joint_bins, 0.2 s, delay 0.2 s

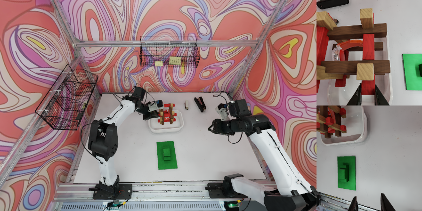R joints 10 65 73 -71 -16 16, 241 -219 253, 39 34 -85, 3 -93 -36, 28. L joints -18 109 91 -47 39 61, 389 69 172, 11 -70 -71, -99 -8 -8, 15. Camera -121 64 885, 64 0 -77, -1 -100 0

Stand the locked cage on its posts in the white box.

128 128 128 128 128 128 81 128 130 119 139 128 128 0
